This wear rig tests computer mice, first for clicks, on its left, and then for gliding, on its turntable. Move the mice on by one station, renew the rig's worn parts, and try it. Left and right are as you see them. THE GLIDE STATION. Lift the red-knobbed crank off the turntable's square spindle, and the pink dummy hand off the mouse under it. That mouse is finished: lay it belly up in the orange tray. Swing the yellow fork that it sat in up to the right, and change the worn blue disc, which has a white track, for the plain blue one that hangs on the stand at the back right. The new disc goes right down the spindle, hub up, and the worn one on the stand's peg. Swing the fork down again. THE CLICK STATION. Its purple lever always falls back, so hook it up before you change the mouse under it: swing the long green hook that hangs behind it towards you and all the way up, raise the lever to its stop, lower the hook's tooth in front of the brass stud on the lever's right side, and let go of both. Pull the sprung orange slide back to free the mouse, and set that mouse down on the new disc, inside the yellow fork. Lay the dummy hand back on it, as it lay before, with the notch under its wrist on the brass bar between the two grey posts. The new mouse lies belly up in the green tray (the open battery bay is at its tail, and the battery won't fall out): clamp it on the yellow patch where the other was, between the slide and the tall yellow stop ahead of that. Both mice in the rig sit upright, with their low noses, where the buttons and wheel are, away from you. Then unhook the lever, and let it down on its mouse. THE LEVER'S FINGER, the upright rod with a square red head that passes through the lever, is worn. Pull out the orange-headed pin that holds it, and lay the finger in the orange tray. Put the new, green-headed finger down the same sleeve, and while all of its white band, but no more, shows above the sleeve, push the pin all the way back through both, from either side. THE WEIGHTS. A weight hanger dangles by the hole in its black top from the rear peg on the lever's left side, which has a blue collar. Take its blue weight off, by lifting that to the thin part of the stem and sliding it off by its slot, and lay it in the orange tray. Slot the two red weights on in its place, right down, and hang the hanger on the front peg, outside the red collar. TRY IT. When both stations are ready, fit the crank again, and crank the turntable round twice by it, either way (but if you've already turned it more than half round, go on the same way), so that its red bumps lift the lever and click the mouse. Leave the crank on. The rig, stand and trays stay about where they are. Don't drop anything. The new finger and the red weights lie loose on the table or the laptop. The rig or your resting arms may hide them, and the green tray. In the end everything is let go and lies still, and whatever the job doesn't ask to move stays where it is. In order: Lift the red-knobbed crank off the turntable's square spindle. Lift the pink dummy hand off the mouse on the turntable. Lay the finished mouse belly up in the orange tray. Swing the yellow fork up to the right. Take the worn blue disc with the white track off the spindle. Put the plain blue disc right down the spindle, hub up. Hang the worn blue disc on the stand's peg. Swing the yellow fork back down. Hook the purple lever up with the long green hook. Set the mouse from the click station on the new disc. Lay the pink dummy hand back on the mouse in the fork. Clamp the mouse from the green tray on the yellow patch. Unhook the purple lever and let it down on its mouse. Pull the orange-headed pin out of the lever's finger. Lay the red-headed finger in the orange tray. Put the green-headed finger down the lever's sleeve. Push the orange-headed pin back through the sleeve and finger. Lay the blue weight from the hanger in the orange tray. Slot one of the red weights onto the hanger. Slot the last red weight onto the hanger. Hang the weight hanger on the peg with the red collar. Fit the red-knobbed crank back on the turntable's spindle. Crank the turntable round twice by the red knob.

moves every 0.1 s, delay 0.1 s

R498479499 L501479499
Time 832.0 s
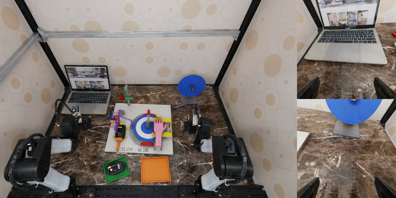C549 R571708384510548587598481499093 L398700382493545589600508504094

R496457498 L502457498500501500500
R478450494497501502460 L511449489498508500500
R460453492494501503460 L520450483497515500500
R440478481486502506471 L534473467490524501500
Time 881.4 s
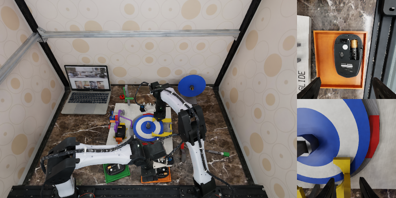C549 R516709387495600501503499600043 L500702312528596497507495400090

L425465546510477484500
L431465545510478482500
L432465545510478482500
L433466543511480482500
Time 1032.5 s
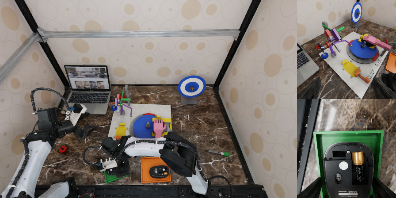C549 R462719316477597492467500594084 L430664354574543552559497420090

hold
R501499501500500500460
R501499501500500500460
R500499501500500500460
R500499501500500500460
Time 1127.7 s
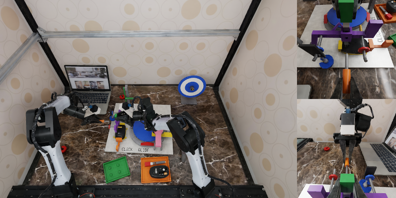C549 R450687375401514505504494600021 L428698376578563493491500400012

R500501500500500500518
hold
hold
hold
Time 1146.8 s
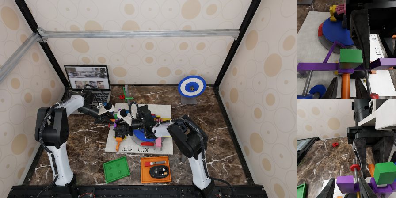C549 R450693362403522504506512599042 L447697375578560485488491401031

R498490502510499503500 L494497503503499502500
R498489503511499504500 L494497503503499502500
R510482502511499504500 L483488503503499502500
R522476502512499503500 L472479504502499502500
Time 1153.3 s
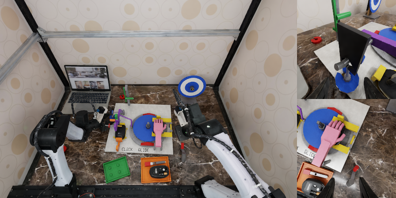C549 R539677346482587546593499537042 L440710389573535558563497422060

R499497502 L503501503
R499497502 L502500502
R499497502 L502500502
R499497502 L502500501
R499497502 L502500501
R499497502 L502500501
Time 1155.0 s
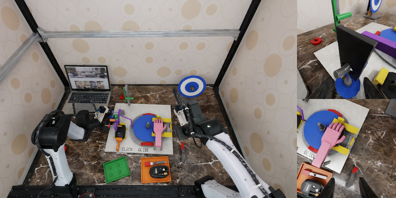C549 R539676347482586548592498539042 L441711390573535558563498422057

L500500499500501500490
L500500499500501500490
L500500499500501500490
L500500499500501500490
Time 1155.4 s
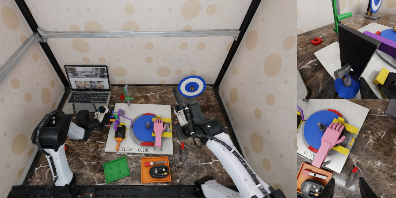C549 R539676347482586548592498539042 L441711390573535559563498422043

L500500499500501500490
L501500499500501500495
L501500499500501500495
L501494497501506500495
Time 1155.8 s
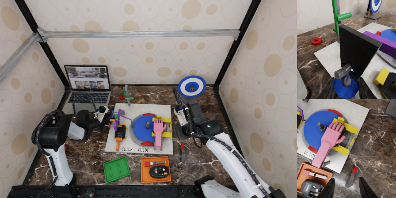C549 R539676347482586548592498539042 L441711390573535559563498422041

L500487496501512500505
L502485495501517500500
L500484494501518500500
L501489491500519500500
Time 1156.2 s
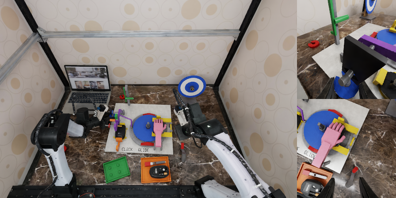C549 R539676347482586548592498539042 L441709392578534552556498417041

L503494488498520500500
L503493487498520499500
L502494487498520499500
L502496485497520499500
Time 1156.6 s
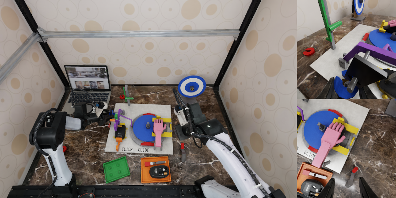C549 R539676347482586548592498539042 L441705393585534539542500409041

L502498485496520498500
L502498483495520498500
L501497483495519498500
L502499483496514499500
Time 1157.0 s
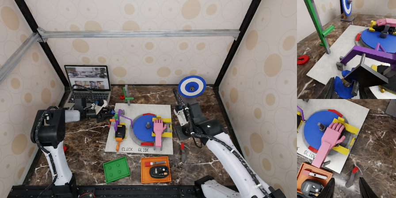C549 R539676347482586548592498539042 L441703394590535524525502403041

L502502483496509499500
L502504483496505499500
L502502487496504498500
L501500490496503497500
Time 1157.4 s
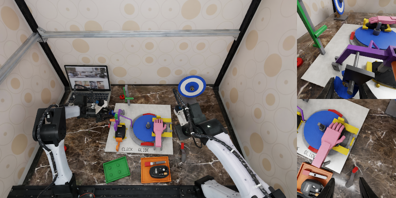C549 R539676347482586548592498539042 L441703392591537517517501402041

L501499492497502497500
L501499493497502497500
L501499493497502497500
L501499493497502497500
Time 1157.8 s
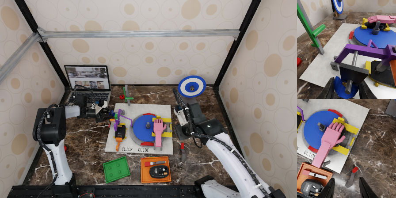C549 R539676347482586548592498539042 L441703392591538516517501401041

L501498493497502497500
L501498493497501497500
L501498494497501497500
L501498494497501497500
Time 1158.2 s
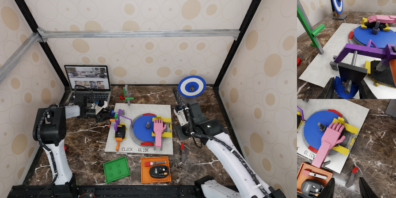C549 R539676347482586548592498539042 L441703391591538515516501401041

L501498494497501497500
L501498494497501497500
L501498494497501497500
L501498494497501497500
L501498494497501497500
L501498494497501497500
L501498494498501497500
L501499495498501498500
L500500497
L500500497
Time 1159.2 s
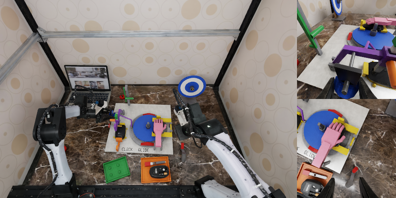C549 R539676347482586548592498539042 L442703391592536514515499401041

L499500498
hold
hold
hold
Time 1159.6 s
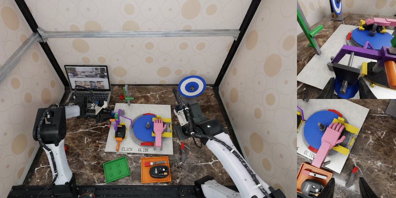C549 R539676347482586548592498539042 L442703390592536513515497401041

hold
L497500497
L495500495
L494500493501500501500
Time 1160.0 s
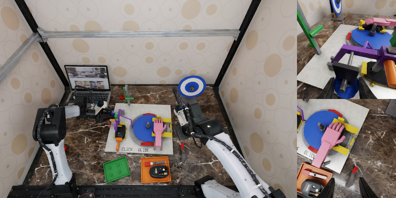C549 R539676347482586548592498539042 L441703390592536513515498401041

L494500490
L494500488500500502500
L494498487
L493495486
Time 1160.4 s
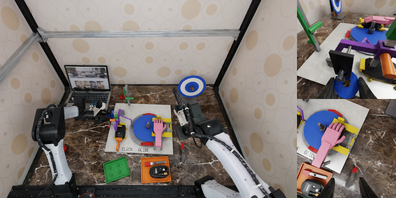C549 R539676347482586548592498539042 L439704388592536513515497401041

L492493485
L490492482
L489491480503500502500
L485488475
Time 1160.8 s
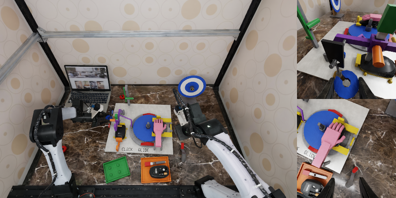C549 R539676347482586548592498539042 L436705385592537514516497401041

L483486472501501501500
L475471470499501501500
L470458467496502501500
L480451460496504502500
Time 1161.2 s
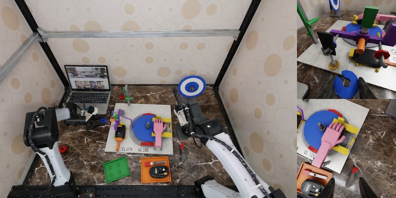C549 R539676347482586548592498539042 L429702378591538515517496402041

L493450451496506504500
L520464435496510505500
L537477428495511507500
L550492422495512508500
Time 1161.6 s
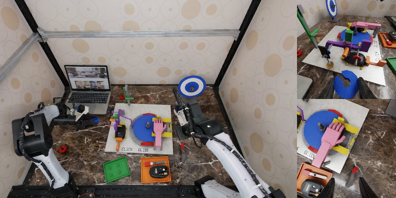C549 R539676347482586548592498539042 L426688367591538513515498401041

L555499425496512509500
L555503431498510510500
L553505437499508510500
L553506443500506510500
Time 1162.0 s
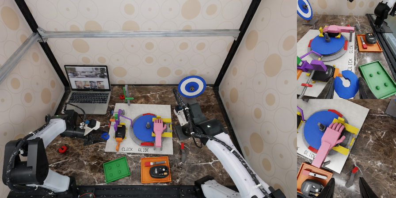C549 R539676347482586548592498539042 L446685341590543497497497400041

L553507448500503510500
L556510456499500509500
L559513464499497508500
L565518477500493506500
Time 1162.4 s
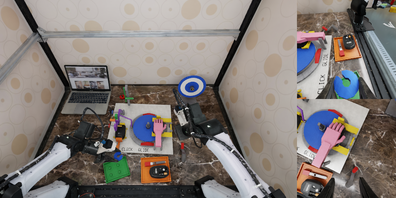C549 R539676347482586548592498539042 L465687317584551481479497402041

L570521488501490505500
L571524500503487502500
L571525507504486499500
L553526516506485495500
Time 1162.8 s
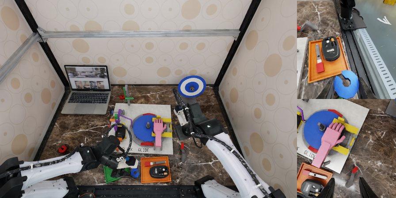C549 R539676347482586548592498539042 L485698304576559472472490404041

L537525519507486492500
L523520521508488490500
L516518518507491491500
L514513516507493491500
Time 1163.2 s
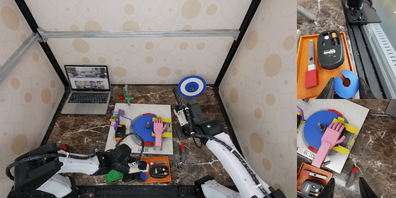C549 R539676347482586548592498539042 L493712305576561477480489403041

L512509513507494491500
L510501512507494492500
L506499510506494495500
L503498508504494497500
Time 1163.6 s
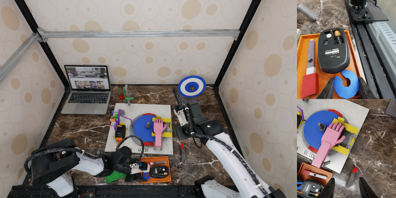C549 R539676347482586548592498539042 L495716306579558480480493402041

L502499507503495498500
L502498507503495498500
L501498506503495498500
L501498506503495498500
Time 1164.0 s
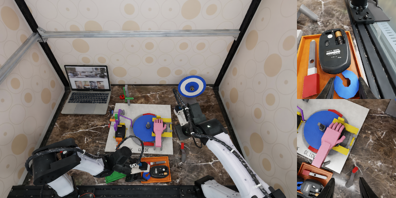C549 R539676347482586548592498539042 L496716307580557481481494402041

L501498506503495498500
L501498506503495499500
L502499506503495499500
L502499506503495499500
L502498506503495499500
L501498506503495499500
L501498506503495499500
L501499506503495499500
L502498506503495499500
L501499506503495499500
L501499506503495499500
L501498506502495499500
L501498506502495499500
L501498506503495499500
L501498506503495499500
L501499506503495499500
L501498506503495499500
L501498506503495499500
L501498506502495499500
L501499506503495499500
L501499506503495499500
L501498506503495499500
L501498506503495499500
L502498509504493498500
L503497512505490497500
L503497512505491497500
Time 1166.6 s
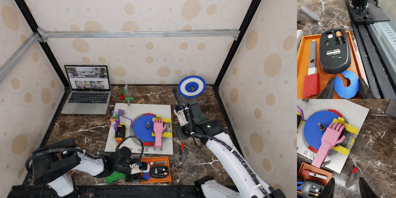C549 R539676347482586548592498539042 L496716307580557482481495402041

L503497511504492498500
L502497510503493498500
L501498506502496499500
L500498502501499499500
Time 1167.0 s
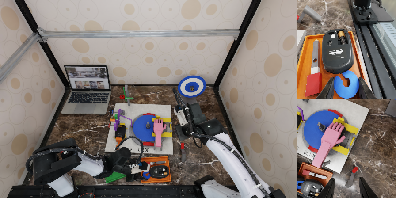C549 R539676347482586548592498539042 L496717308581557484484496401041

L501498502
L501498501
L501498502
L501498502
L501499503
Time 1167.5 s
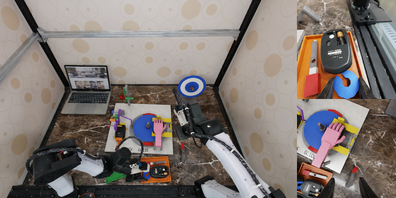C549 R539676347482586548592498539042 L496716307581556483483495402041

L501498503
L501498503
L501498503
L501499503
L501498503
L501499503
L501499503
L501498503
L501499503
L501499503
L501499503
L501499503
L501499503
L501499503
L501499503
L501498503
L501499503
L500499502
L500498502
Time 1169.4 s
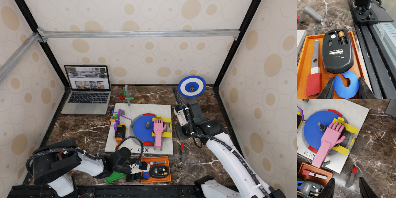C549 R539676347482586548592498539042 L496717308581557484484496401041

L500499501
L501498501
L501498501501499500514
L501498502501499500509
L500499502500499500505
hold
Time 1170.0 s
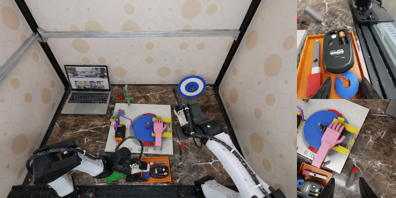C549 R539676347482586548592498539042 L496716308581557485484496401051

hold
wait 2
L492486501
L484474502
L475469503501495499514
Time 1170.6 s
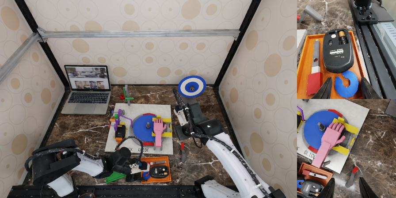C549 R539676347482586548592498539042 L495715308581557485485496401050

L470473504500492500514
L464492503498484503508
L462504507497476505500
L460507512496470504500
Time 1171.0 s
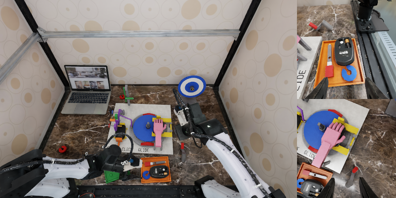C549 R539676347482586548592498539042 L487705309585553495494500400064

L461504516497466503500
L461501519498464501500
L459502521498462501500
L455506523497459503500
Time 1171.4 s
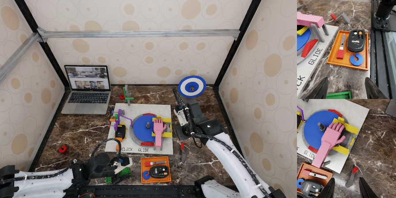C549 R539676347482586548592498539042 L476703311583553518522500402064

L451509524496457504500
L449511523497457505500
L447513524497457505500
L447512524498458505500
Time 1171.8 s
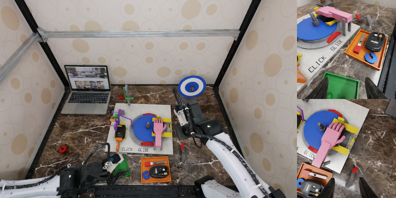C549 R539676347482586548592498539042 L466702314574551544553498415064

L447510524499459505500
L447504523501459503500
L449496522503459501500
L447490523504456499500
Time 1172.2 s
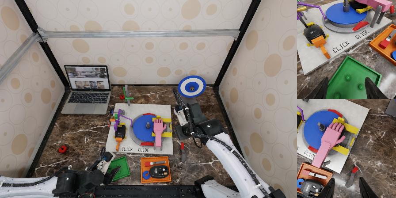C549 R539676347482586548592498539042 L454706317552557564578499438064

L443489524505453499500
L438489524506451499500
L436488522507450499500
L434486521508450498500
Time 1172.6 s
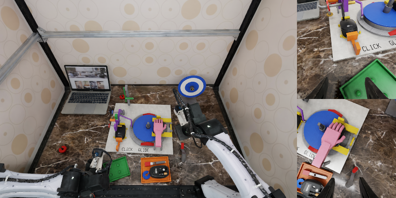C549 R539676347482586548592498539042 L441706321520558579597501474064

L434484520508450498500
L435483518509451498500
L438484516508453500500
L440484514508455502500
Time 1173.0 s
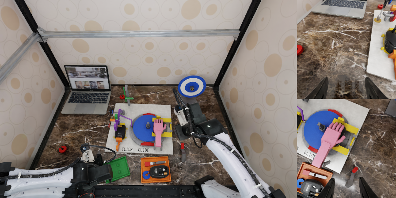C549 R539676347482586548592498539042 L424704327479556580596499527064

L441484513507457503500
L443484512507458504500
L445484512506459505500
L449485512504461505500
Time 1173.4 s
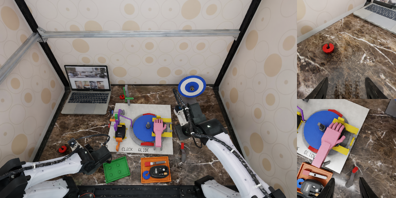C549 R539676347482586548592498539042 L407703332442555561571498570064

L452485511504463505500
L457490510504470505500
L461496508503475505500
L465511506502485506500
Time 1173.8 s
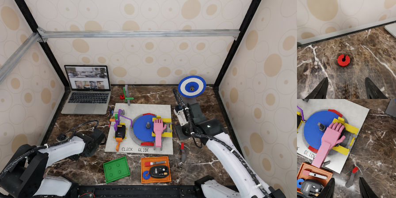C549 R539676347482586548592498539042 L393703336423554533537496593064

L468523507501493506500
L478518506500499506500
L487507504499502506500
L495496506500503506500
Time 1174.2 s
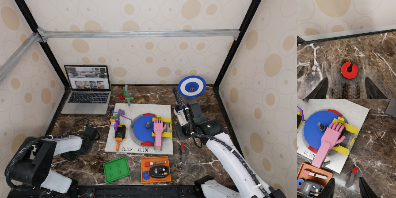C549 R539676347482586548592498539042 L385710337419553525526495596064

L496493502499502506500
L494494497497501506500
L494494494496500506500
L494494493496500507500
